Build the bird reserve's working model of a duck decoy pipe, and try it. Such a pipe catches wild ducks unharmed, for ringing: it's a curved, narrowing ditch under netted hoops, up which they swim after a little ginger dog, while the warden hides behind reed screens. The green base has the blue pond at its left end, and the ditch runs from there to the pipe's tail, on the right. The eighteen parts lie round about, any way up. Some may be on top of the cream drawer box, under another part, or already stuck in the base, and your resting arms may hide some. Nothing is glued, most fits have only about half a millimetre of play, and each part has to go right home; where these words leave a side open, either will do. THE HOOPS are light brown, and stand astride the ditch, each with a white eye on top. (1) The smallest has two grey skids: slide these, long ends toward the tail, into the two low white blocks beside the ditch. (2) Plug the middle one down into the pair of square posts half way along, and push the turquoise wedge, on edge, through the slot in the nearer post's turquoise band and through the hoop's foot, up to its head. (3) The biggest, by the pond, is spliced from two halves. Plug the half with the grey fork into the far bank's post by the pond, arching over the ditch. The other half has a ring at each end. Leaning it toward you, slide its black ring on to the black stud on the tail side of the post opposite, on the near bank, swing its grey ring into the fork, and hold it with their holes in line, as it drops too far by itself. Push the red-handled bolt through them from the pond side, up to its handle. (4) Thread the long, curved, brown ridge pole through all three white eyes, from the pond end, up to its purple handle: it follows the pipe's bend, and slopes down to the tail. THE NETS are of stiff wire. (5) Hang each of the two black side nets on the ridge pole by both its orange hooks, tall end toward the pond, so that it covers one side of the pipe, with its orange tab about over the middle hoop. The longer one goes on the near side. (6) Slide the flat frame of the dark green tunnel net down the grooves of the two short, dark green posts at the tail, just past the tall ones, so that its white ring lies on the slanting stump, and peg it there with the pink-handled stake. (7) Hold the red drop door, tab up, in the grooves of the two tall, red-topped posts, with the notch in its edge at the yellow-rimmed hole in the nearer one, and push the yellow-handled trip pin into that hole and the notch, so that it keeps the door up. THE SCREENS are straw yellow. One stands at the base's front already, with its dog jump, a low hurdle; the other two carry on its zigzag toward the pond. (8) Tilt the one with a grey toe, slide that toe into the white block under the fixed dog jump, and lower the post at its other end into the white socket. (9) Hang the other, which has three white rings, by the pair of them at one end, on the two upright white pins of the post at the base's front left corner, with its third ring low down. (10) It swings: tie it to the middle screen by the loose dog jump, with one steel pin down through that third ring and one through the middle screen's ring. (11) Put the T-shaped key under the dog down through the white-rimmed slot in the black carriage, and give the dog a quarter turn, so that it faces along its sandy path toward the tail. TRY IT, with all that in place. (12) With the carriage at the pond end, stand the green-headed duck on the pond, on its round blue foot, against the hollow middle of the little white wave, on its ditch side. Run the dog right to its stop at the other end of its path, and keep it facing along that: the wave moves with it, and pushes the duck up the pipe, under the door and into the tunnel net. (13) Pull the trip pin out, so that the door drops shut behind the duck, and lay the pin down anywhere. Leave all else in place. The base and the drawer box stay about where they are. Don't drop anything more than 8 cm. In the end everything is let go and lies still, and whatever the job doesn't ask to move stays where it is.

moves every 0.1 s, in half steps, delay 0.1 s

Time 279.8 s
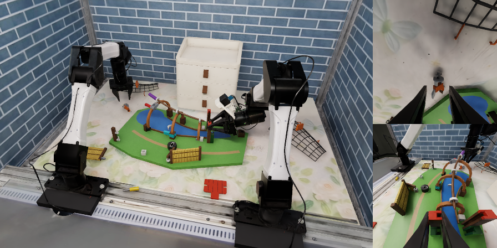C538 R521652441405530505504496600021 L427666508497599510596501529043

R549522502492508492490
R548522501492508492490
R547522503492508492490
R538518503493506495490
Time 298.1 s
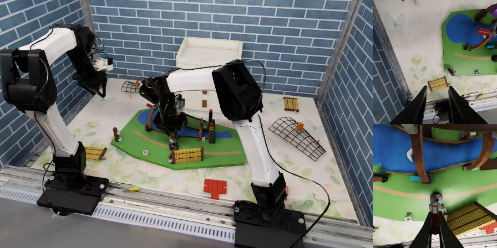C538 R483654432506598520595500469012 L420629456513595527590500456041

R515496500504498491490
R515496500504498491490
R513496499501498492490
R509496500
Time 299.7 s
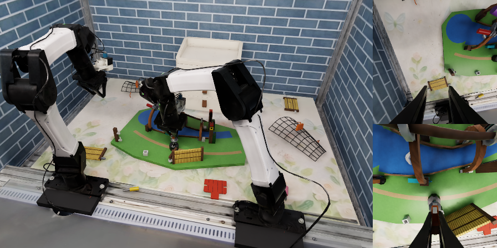C538 R485654432510597521595497470012 L420629456513595527590500456041

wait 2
R498504499
R498510499502500501490
R499512497
R499516497
R502520494
R504522495
R504518495
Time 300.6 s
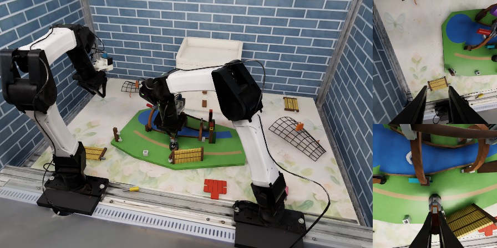C538 R484654432509597522595497470012 L420629456513595527590500456041

R504514495
R504512495
R504512495
R505512493
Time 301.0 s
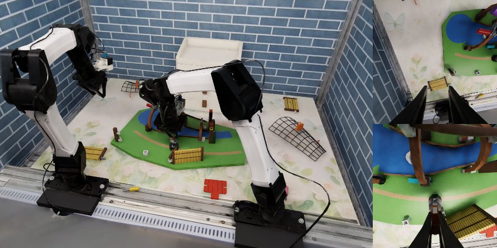C538 R484655432509597522595498470012 L420629456513595527590500456041

R504508495
R503504499
hold
hold
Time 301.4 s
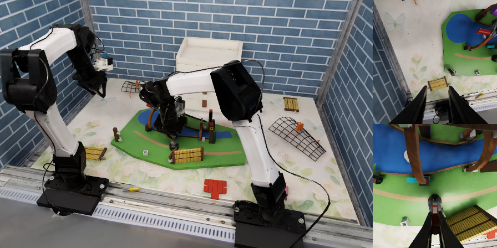C538 R484657432509597522595497470012 L420629456513595527590500456041

hold
R502506501
R502512501
R500510500
R501512503
R503516503
R503516503
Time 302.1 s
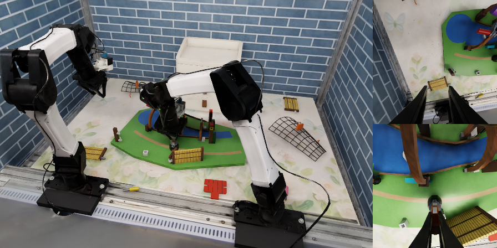C538 R484658431509597522595498470012 L420629456513595527590500456041

R504518502498500499490
R505518498494502498490
R505518498494502498490
R505516498
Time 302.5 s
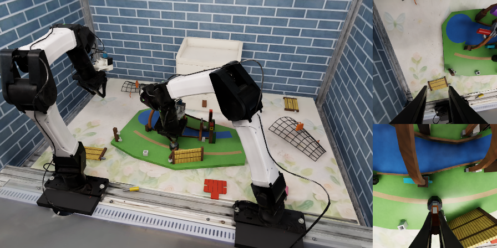C538 R484659431509597522595498470012 L420629456513595527590500456041

R505516498494500498490
R505516498494500498490
R505516498
R504514495
R502512494
R502512494
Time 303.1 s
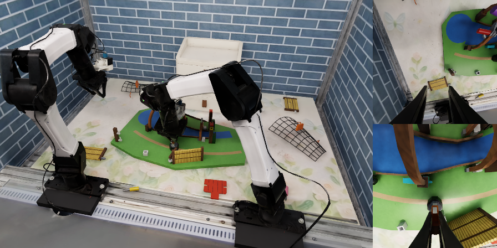C538 R484660431509597522595498470012 L420629456513595527590500456041

R502512494
R502510494
R502510494
R502510494
R497506501498482499490
R493500506500462500490
R493500506500452500490
R495500502500448500490
R495500502500446500490
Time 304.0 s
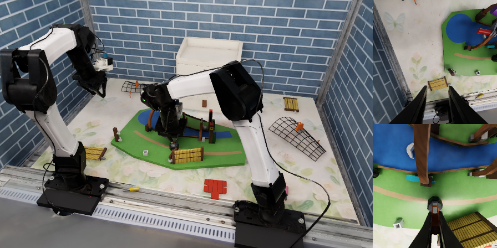C538 R484660431507597523599496487012 L420629456513595527590500456041

R496502500501446503490
R496502500501446503490
R496502500501446503490
R496502500499446502490
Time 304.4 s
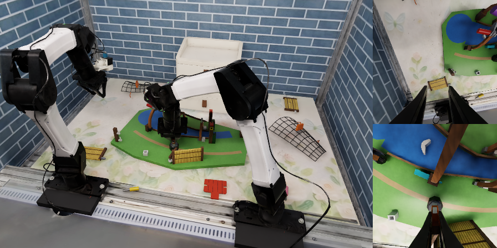C538 R485660431501597524599496511012 L420629456513595527590500456041

R496502500500444500490
R498502499500444500490
R498502499500444500490
R499502497500446500490
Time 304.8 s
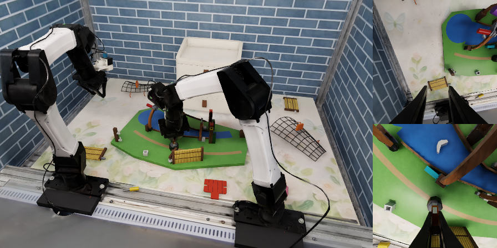C538 R485660431496597523595496532012 L420629456513595527590500456041

R499502497500446500490
R500502496500446500490
R502502496502446501490
R502502496502446501490
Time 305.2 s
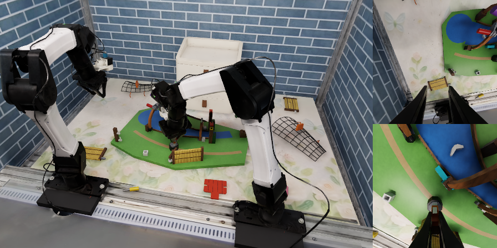C538 R485660430490597521583497556012 L420629456513595527590500456041

R502502496500446500490
R502502496500444500490
R504502495500444500490
R504502495501446498490
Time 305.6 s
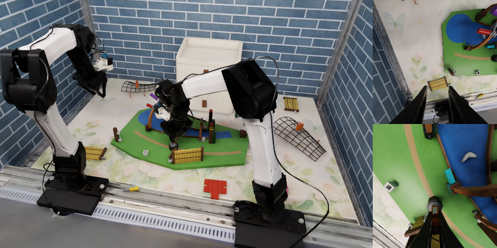C538 R486660430485597518569498573012 L420629456513595527590500456041

R505502493501446498490
R505502493501446498490
R505502493501446498490
R505502498501454498490
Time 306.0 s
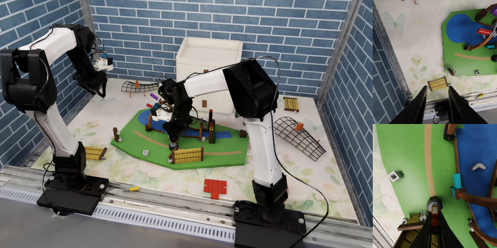C538 R486660430480597513546497589012 L420629456513595527590500456041

R504500502501460498490
R504500502501474498490
R504500502499484497490
R504500502501490498490
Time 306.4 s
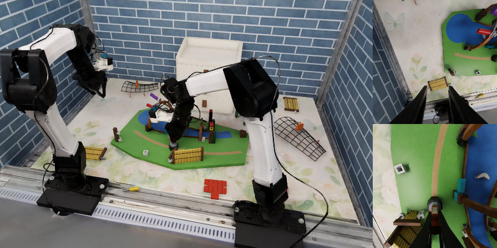C538 R487660430477597511533497594012 L420629456513595527590500456041

R504500502499494497490
hold
hold
hold
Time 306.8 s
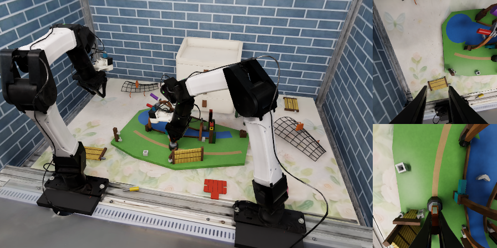C538 R487660431478597510531497595012 L420629456513595527590500456041

hold
hold
R497500501501500503509
R490500502502502505500
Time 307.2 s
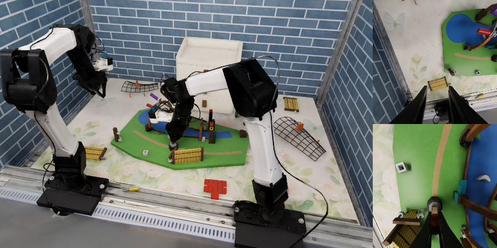C538 R487660431478597510531498595012 L420629456513595527590500456041

R486500503501504507500
R487500501501504507500
R481500503501504507500
R476500505501506507500
R471500507502508510500
R467500510502508510500
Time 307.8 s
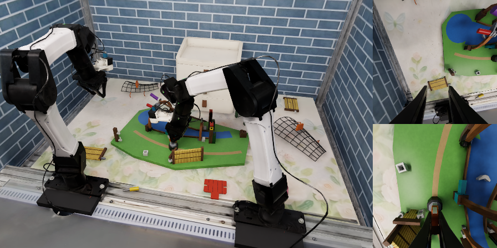C538 R486660431477597510532498595012 L420629456513595527590500456041

R471500511503508508500
R468500512503508508500
R468500512505508509500
R466500514505508509500
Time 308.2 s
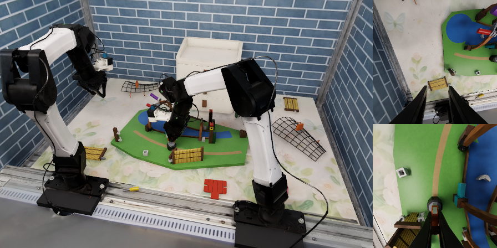C538 R484660431476597510533499594012 L420629456513595527590500456041

R465498515505510509500
R468500514505508509500
R468500514506508507500
R468500514506508507500
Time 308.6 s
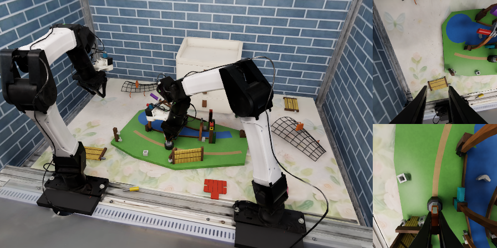C538 R482660432475596511535499594012 L420629456513595527590500456041

R465500515506510507500
R465500515505510509500
R470500513506508507500
R468500512506508507500
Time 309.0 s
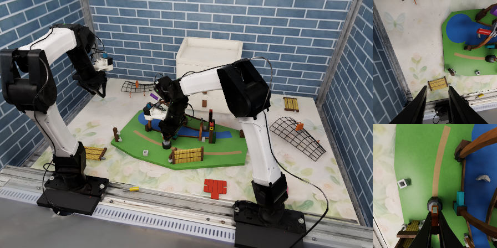C538 R480660433474596511538499593012 L420629456513595527590500456041

R468500514506508507500
R465500515506508507500
R465500515506510507500
R470500513506508507500
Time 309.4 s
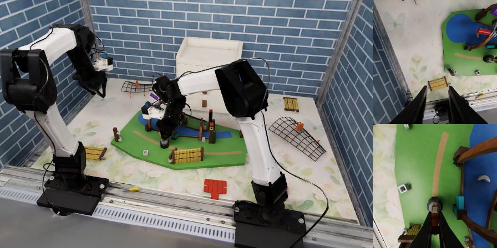C538 R477660434473596512539499592012 L420629456513595527590500456041

R468500512506508507500
R468500512506508507500
R465498515506510507500
R465500515507510509500
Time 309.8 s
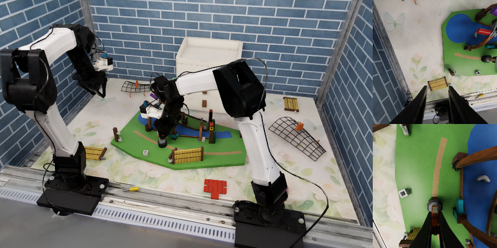C538 R475660435473595513541499591012 L420629456513595527590500456041

R470500513506508507500
R470500513506508507500
R468500514506508507500
R467498516506508507500
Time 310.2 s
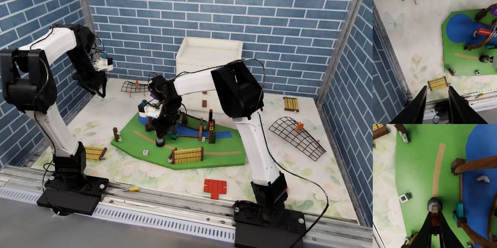C538 R473660436472595514543499590012 L420629456513595527590500456041

R467500516506508507500
R470500513506508507500
R472500514506508507500
R469500515506508507500
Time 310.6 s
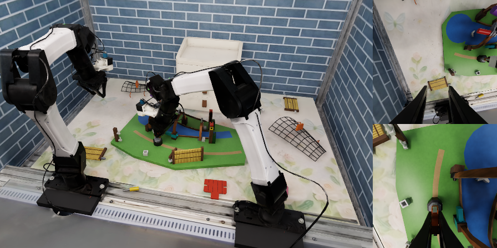C538 R471660438471594515545500589012 L420629456513595527590500456041

R467500516506510507500
R466498518508510508500
R472498514507508505500
R472498514507508505500
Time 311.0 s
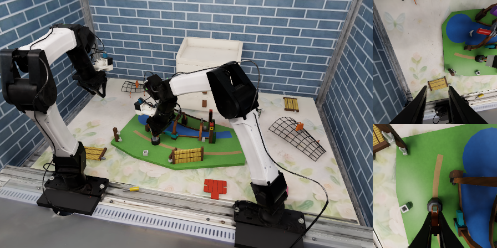C538 R468660439470594516547499588012 L420629456513595527590500456041

R469500515506508507500
R469498517506510507500
R469498517506510507500
R472500514507508505500
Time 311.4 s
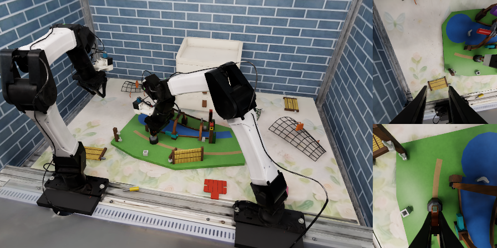C538 R466660440470594518549499587012 L420629456513595527590500456041

R474498515507508505500
R471498516506510507500
R469498517508510508500
R468498519508510508500
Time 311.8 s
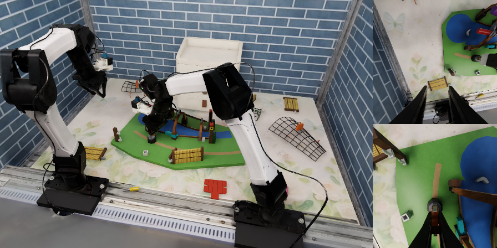C538 R464660441469593519550499586012 L420629456513595527590500456041

R474498515507508505500
R471498516506508507500
R471498518506510507500
R471498518507510505500
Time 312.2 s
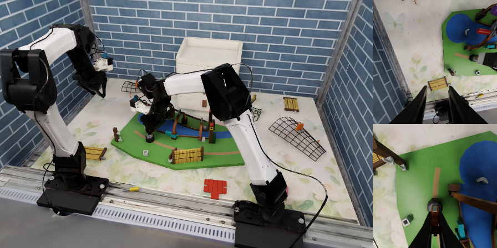C538 R462660443468593520552499585012 L420629456513595527590500456041

R470498520508510506500
R476498516507508505500
R476498516507510505500
R473498517506510507500
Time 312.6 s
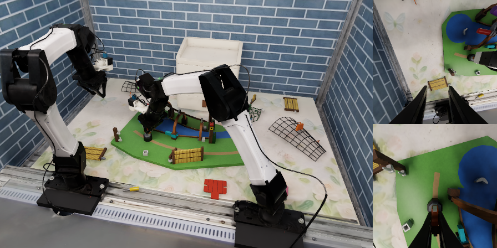C538 R460660444468592521554499584012 L420629456513595527590500456041

R472498519507510505500
R472498519507510505500
R476498516507510505500
R476498516507510505500
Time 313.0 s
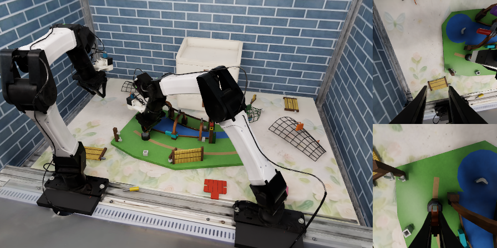C538 R457660446468592523555499583012 L420629456513595527590500456041

R476498516507510505500
R472498519507510505500
R472498519507510505500
R478498516507510505500
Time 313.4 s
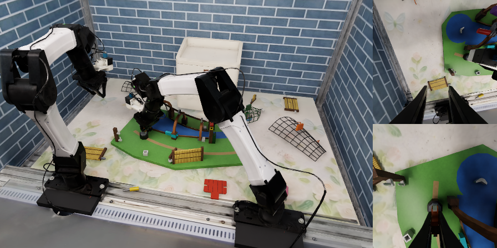C538 R455660447467591524557499582012 L420629456513595527590500456041

R478498516507510505500
R478498516507510505500
R474498519506510507500
R474498519506510507500
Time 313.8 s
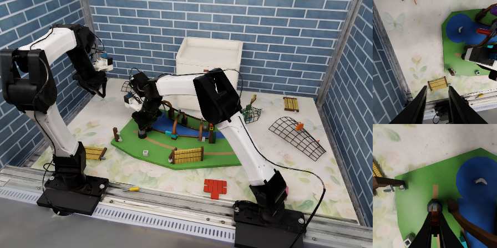C538 R454660448467591526559498581012 L420629456513595527590500456041

R478498516507510505500
R478498516505510504500
R477498518505510504500
R474498519505510504500
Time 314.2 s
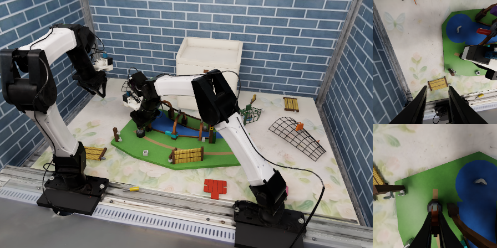C538 R451660450467590527561499580012 L420629456513595527590500456041

R477498518506510502500
R480498515506510502500
R480498515506510502500
R480498515504510502500
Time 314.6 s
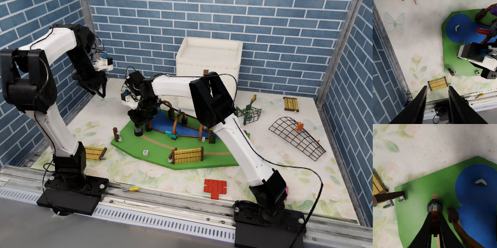C538 R449660452467590528562499578012 L420629456513595527590500456041

R479498519504510502500
R479498517506510502500
R486498512504510502500
R491500507504508502500
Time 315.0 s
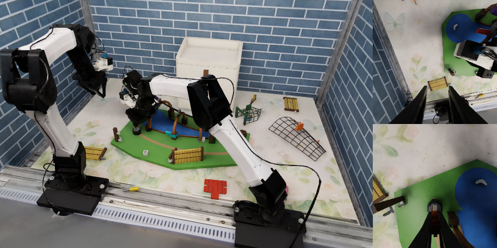C538 R447660454468590528563499577012 L420629456513595527590500456041

R491498507506508502500
R491498507506506502500
R491500507506506502500
R491498507505506504500
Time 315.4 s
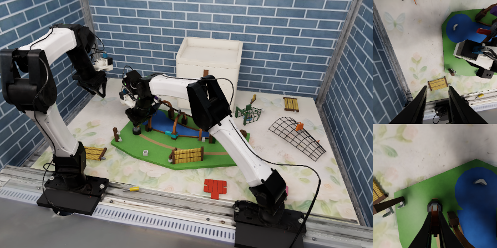C538 R447660454468590529564498577012 L420629456513595527590500456041

R491498507505506504500
R491500507503504503500
R493500506
R494500504
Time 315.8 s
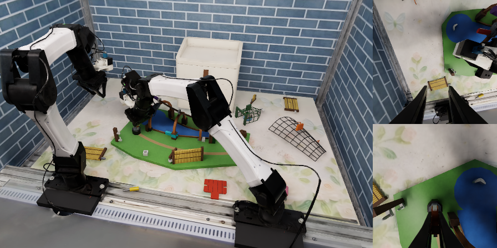C538 R447660454468590530566498575012 L420629456513595527590500456041

R496500505
R496500505
R496500505502500501514
R494498504502500501512
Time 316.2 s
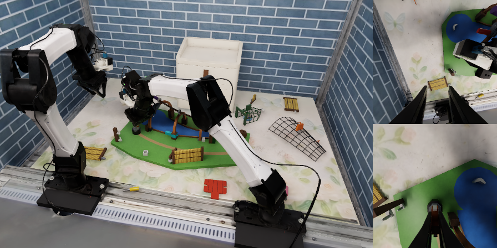C538 R447661454469590531566497575017 L420629456513595527590500456041

R496494500501498503507
R494472499502498505500
R494472498502498505500
R496474498
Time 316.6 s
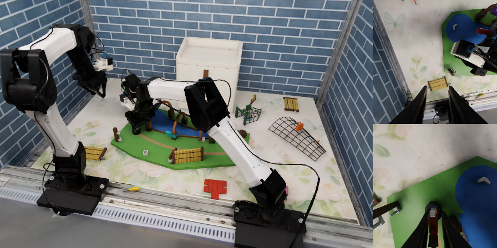C538 R447664455470590531567497574024 L420629456513595527590500456041

R508464492501498503500
R520454489497500501500
R530436480
R535416476498500499500
R540402467498506499500 L503502528509496500483
R546396465499512497500 L505502554516494498483
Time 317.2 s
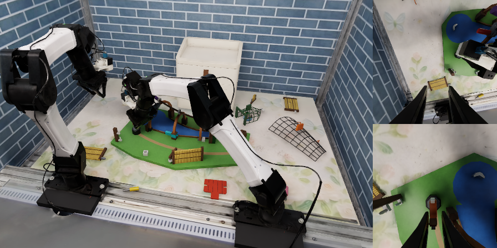C538 R450657452471591530567497574024 L420629456513595527590500456034

R574420460495538491500 L508510597525488498490
R601444459492560483500 L510520628532484496500
R619484456491580476500 L513528652537480494500
R627512455491590470500 L514528663542478494500
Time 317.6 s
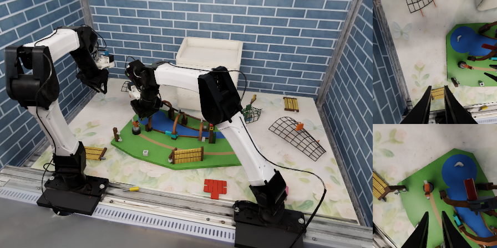C538 R460647447482593532581495558024 L421632470513592538593503462024

R635518456499598467477 L519528667544478493500
R640508458507600464477 L523528669547478492500
R632472466527596464491 L525526670550476489500
R621440472545592463500 L525524670554476486500
